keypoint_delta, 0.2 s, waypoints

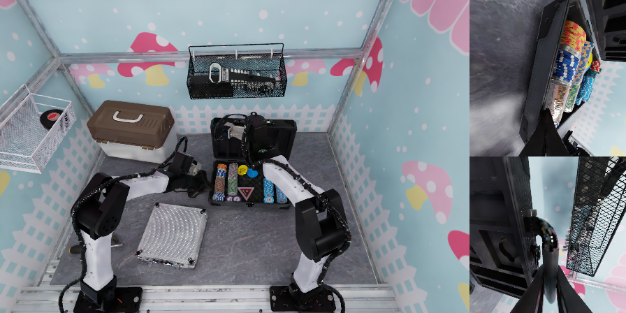R 65 596 648, 3 24 97, 1 -97 24, 17. L -102 840 518, 67 70 23, 68 -71 19, 0. Camera 892, -1 78 63, 100 1 0

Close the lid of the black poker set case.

R496493449508507495507519496 L495512494492510494491508492
